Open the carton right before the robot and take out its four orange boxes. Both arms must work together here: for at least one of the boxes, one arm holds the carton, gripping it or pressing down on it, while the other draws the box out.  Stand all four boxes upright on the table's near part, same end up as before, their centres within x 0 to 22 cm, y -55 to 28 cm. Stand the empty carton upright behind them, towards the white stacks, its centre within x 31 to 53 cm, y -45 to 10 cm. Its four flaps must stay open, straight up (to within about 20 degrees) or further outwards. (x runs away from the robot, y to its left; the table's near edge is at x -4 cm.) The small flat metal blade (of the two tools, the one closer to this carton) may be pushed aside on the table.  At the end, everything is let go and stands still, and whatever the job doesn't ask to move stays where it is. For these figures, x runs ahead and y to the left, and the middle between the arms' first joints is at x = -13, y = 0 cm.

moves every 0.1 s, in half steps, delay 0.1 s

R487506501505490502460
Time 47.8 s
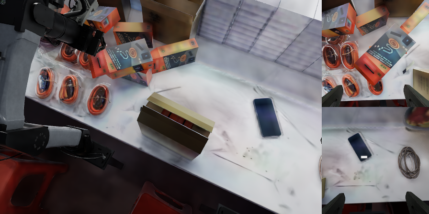C569 R617628275522588543590499456093 L452628353521588543589501455092

R472510502510480502460
R452512505518466505460
R438502504524456504467
R432500505529450506479
R429504508529448506495
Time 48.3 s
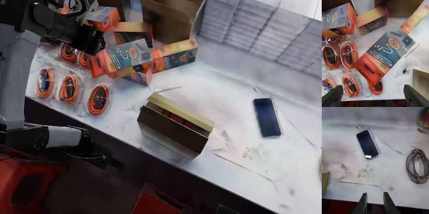C569 R610633274510586551596505472021 L452628353521588543589501455092

R427506509530446508500
R425504510530444508500
R425502510532444507500
R425500510534444506500
R425500510534446506500
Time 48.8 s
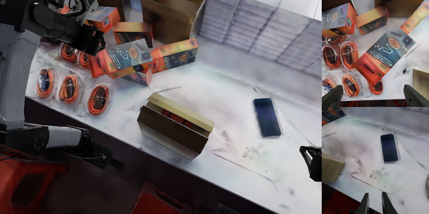C569 R597638275487578561599514504021 L452628353521588543589501455092

R425500510535446508500
R425500508535446508500
R425498508536444507500
R425496508536444507500
R422496507538444507500
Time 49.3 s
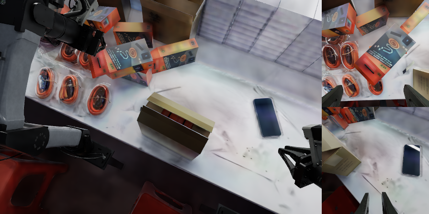C569 R585643276463567564592518535021 L452628353521588543589501455092

R421496506538444507500
R421496506539444508500
R423496505539446508500
R425498504537446509500
R427500503534446513500
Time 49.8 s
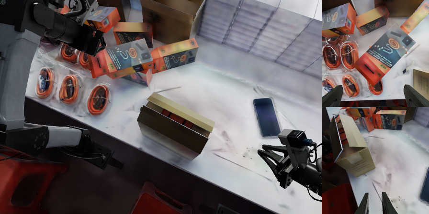C569 R571646276439555558575514565021 L452628353521588543589501455092

R428502502534448513500
R423508509534454511500
R423508514531460510500
R436504505517472512500
R447502505507484515500
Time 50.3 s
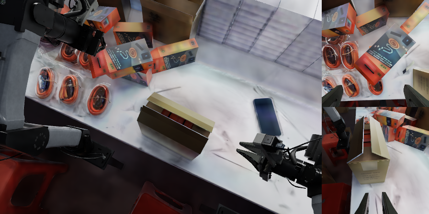C569 R558651279423544546552501586021 L452628353521588543589501455092

R455502508501492513500
R455502503497496512500
R462500500494498511500
R474500496493500510500
R479500498493500508500
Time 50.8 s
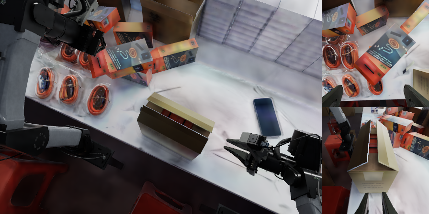C569 R551654282420540544548500587021 L452628353521588543589501455092

R480500500496500506500
R478498501
R478500501
R480500500
R484498499
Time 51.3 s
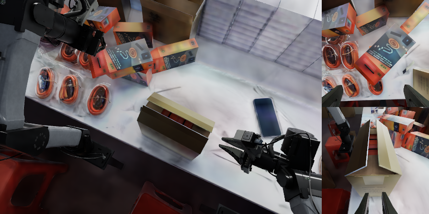C569 R548655283420540544549501587021 L452628353521588543589501455092

R489496494
R491494495
R491492495
R491490495
R490490493
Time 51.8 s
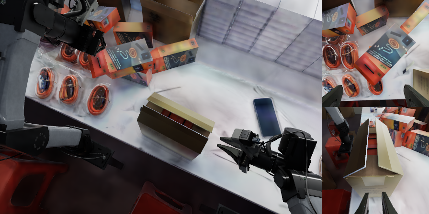C569 R548656283420540544549503587021 L452628353521588543589501455092

R493492494
R497494497
R497496499
R497498499
hold
hold
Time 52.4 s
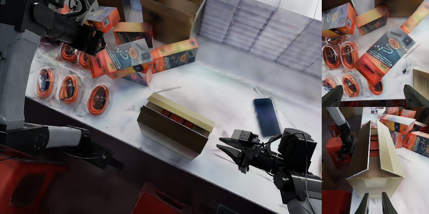C569 R547655283419539544549502587021 L452628353521588543589501455092

hold
hold
R487500506
R477498513
R483502510
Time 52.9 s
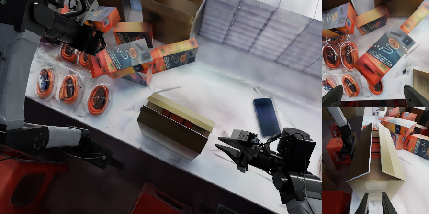C569 R544654284418537543546500589021 L452628353521588543589501455092

R488508512493506499500
R488510517492506497500
R486508517492506497500
R492510517492508497500
R497508517494508496500
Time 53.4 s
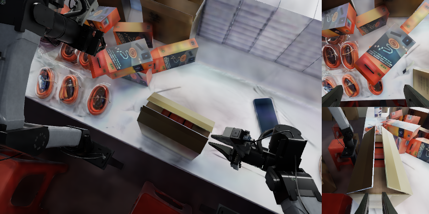C569 R540653285417537542546501589021 L452628353521588543589501455092

R494510516494508496500
R490510518497506497500
R492510517495506498500
R498514514492506497500
R502514510494506496500
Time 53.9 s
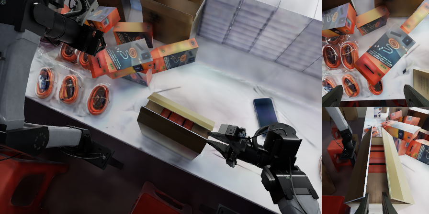C569 R538653287417537542546502589021 L452628353521588543589501455092

R505510511497506497500
R507508510498506496500
R506508508497506497500
R506508508497506497500
R505508506
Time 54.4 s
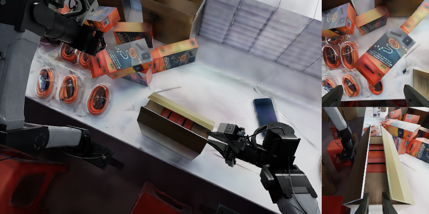C569 R538654287418538543547503588021 L452628353521588543589501455092

R503506505
R502504504
hold
hold
hold
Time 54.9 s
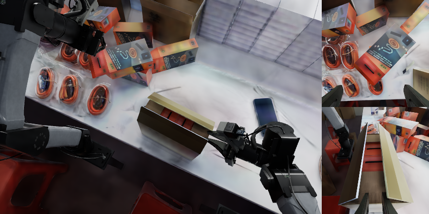C569 R538655288419539544549503587021 L452628353521588543589501455092

hold
R487486506500498500540 L500500500500500500478
R476472511500498500540 L500500500500500500478
R469460519502500499529 L500500500500500500489
R469446528506502499510
R485454549507504501505
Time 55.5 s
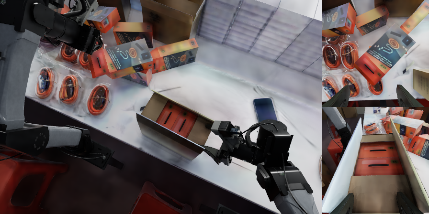C569 R533653289418541541547504588070 L452628353521588543589501455070

R501468568504504500500
R505482573
R502482567505502497500
R486476522506502493500
R467472482505502491500
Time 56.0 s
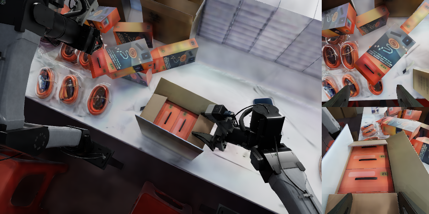C569 R532654299419543541548507588070 L452628353521588543589501455070

R454470453506502489500
R466468460505504491500
R454478442
R438488427497490499500
R452494439
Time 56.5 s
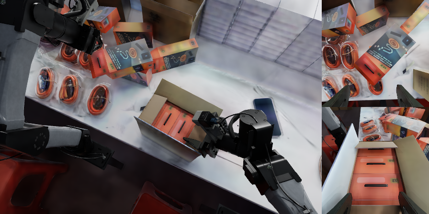C569 R522652289422548540547502588071 L452628353521588543589501455070

R469498477497504495500
R480506505494508492500
R491502544494508487500
R500492572493508485500
R505474592500506485500
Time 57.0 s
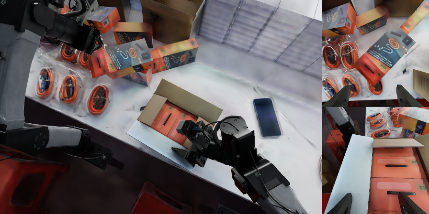C569 R516655289426557536547506588071 L452628353521588543589501455070

R489482586507502490500
R468496579510500493500
R471500553509500496500
R466496542508500498500
R457494535508500498500
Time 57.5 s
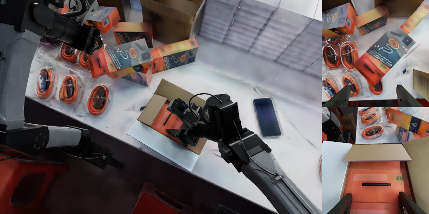C569 R512658301429560536548504587071 L452628353521588543589501455070

R450490539506500499500
R451486538
R451470538
R451456538
R442448542
